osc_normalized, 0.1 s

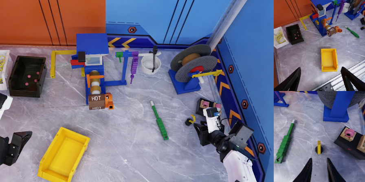R 285 -395 81, 76 20 -62, 26 -97 0, 31. L 197 220 340, 62 -29 -73, -43 -90 0, 86. Camera 6 2 847, 50 -16 -85, -9 -99 14

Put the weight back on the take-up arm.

[0.014, 0.006, -0.043, 0.017, 0.019, 0.004, 0.32, 0.000, 0.000, 0.000, 0.000, 0.000, 0.000, -0.82]
